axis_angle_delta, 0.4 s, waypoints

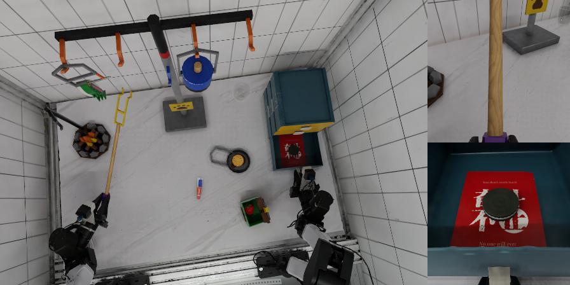R 330 -421 38, 86 -3 -51, -5 -100 -2, 17. L 336 305 135, 83 -49 -27, -50 -86 2, 20. Camera 283 -74 1164, 19 -3 -98, -14 -99 0

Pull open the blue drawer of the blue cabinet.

right position: -2.4 0.4 -0.1; rotation: -0.15 0.95 0.29 2.0; gripper: 1.2
left position: 0.0 0.0 0.0; rotation: -0.32 0.79 0.52 0.1; gripper: 0.9
